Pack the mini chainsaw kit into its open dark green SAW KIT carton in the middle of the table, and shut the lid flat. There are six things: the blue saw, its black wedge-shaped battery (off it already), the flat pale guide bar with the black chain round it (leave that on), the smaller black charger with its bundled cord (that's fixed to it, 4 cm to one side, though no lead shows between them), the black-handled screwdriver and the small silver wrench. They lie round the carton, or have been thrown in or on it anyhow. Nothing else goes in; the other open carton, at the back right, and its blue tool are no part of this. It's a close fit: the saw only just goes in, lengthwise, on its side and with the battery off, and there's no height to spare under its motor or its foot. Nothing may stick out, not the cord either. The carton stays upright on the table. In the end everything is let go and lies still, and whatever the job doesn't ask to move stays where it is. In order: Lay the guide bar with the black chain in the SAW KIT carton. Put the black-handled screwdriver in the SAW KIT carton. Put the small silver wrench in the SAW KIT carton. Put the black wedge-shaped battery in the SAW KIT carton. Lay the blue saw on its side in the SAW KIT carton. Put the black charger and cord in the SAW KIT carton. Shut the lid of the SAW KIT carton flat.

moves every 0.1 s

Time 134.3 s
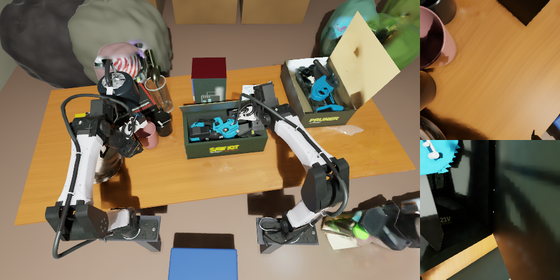C559 R542694402497572569495431572092 L429692364528591532575500434052

R505517463
R505521466
R505525468
R505526470
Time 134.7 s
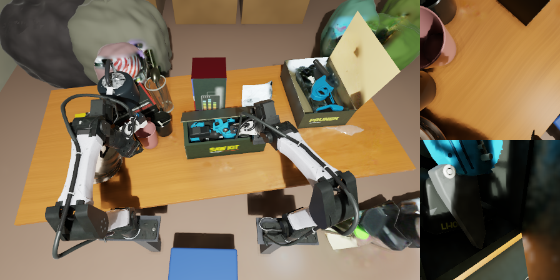C559 R543702392497572569495431572092 L429692364528591532575500434052

R505530473
R505531476
R505529479
R504527483
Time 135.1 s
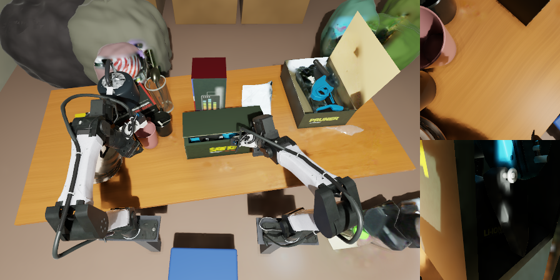C559 R544712386497572569495431572092 L429692364528591532575500434052

R503522488
R503520489
R503514490
R503513491
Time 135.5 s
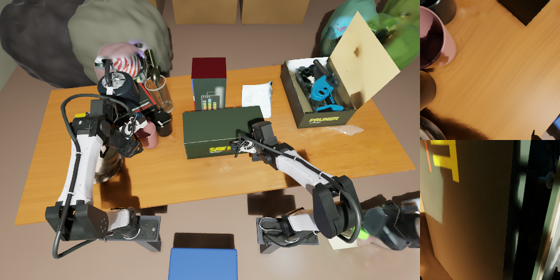C559 R544718384497572570496430572092 L429692364528591532575500434052

R503512493
R503513493
R503513493
R503513493
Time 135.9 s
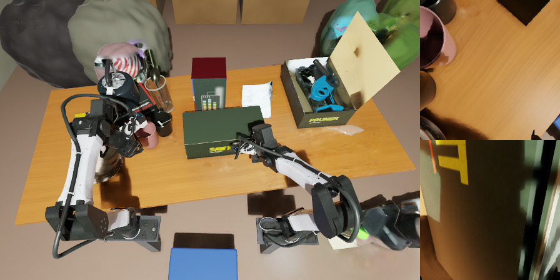C559 R544720384496571571496429571092 L429692364528591532575500434052

R502515493
R502516493
R503516492
R503515491497501499500
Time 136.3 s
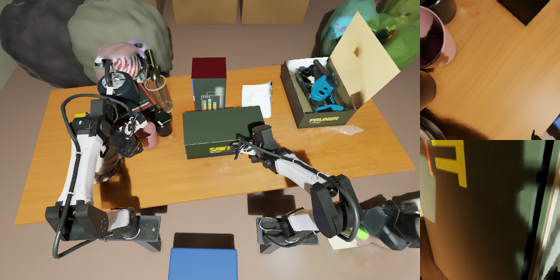C559 R544721384496569572497428569092 L429692364528591532575500434052

R503515491496501499500
R503515491496501499500
R503515491497501499500
R503515491497501499500
R503514491496501499500
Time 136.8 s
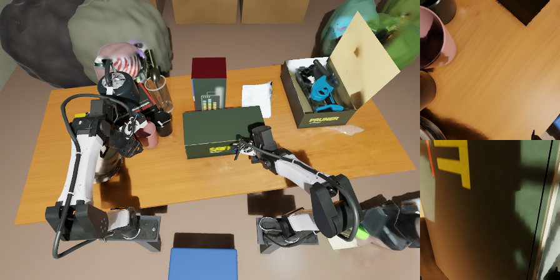C559 R544721384496569573498427569092 L429692364528591532575500434052

R503512492496500499500
R503511493496500499500
R502510494497500499500
R502509494497500499500
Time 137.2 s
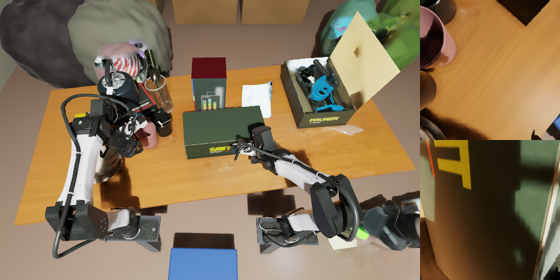C559 R544721384497568573498427568092 L429692364528591532575500434052

R502509494497500499500
R502509494497500499500
R502509494497500499500
R502509494497500499500
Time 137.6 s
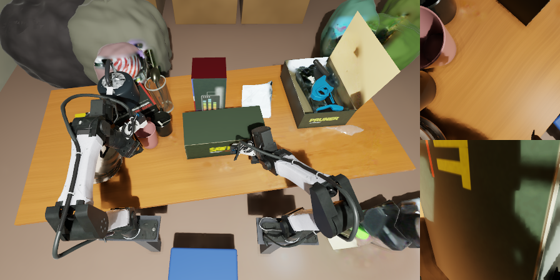C559 R544721384497568573498427568092 L429692364528591532575500434052

R503509494497500499500
R502509494496500499500
R502509494496500499500
R502509494496500499500
R502508494496500499500
R502503494496500499500
R503497494496500499500
R507485492497500499500
R511473491
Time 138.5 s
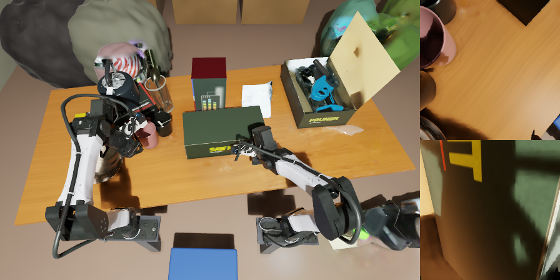C559 R545721381498572570497430572092 L429692364528591532575500434052

R520463488
R528454489504499502500
R526452495507498503500
R517451503511496504500
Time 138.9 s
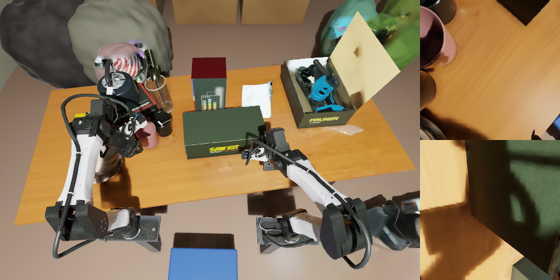C559 R556718373502578563498438578092 L429692364528591531575499434052

R508454506512495503500
R505456508512495503500
R504457509512496503500
R503458510512496503500
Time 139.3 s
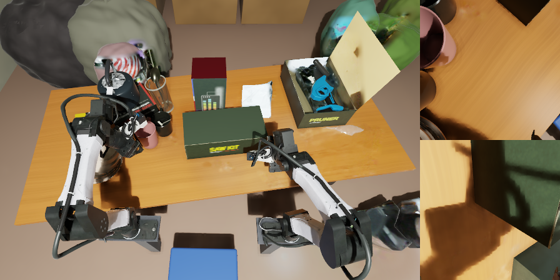C559 R559716370501578562498438578092 L429692364528591531575499434052

R502458511512496502500
R502457512513497502500
R502457512513497502500
R503457511513497502500
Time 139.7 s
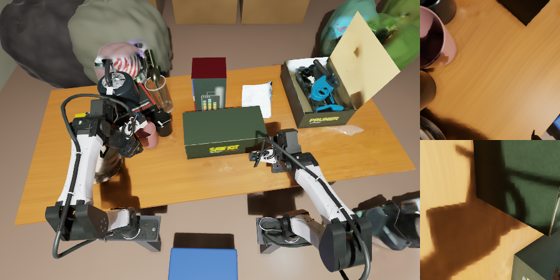C559 R561715369500579562498438579092 L429692364528591531575499434052

R502458512513497502500
R499460513513497502500
R498461514513497502500
R498462514512497502500
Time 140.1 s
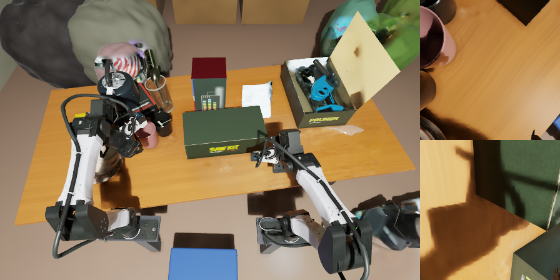C559 R562714368500578562497438578092 L429692364528591531575499434052

R498462514512498502500
R498462514512498502500
R498468512511498502500
R499481507507499501500
